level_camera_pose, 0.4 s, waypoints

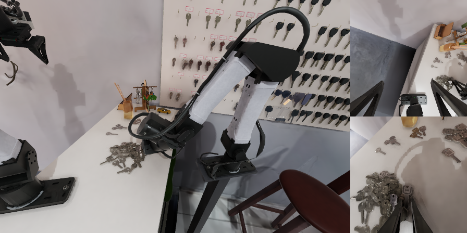R -75 393 389, -51 70 50, 82 22 53, 16. L -452 107 435, -10 89 44, 97 0 22, 92. Camera 415, 6 52 85, 99 -11 0
R481598347449570550582522553016 L387527359490589544597500522092

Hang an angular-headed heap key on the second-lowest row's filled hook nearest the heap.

R481599347449570550582522553012
